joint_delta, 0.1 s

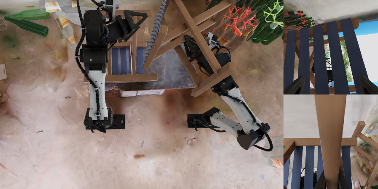R joints 30 59 57 2 -10 95, 309 -74 398, 78 63 0, -6 7 -100, 18. L joints 1 84 120 -51 62 -67, 303 133 538, 45 -88 -12, -10 -18 98, 90. Camera -112 204 1290, 20 -9 -98, -2 -100 9

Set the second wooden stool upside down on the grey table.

R502494514645507505482 L502494492424470499500
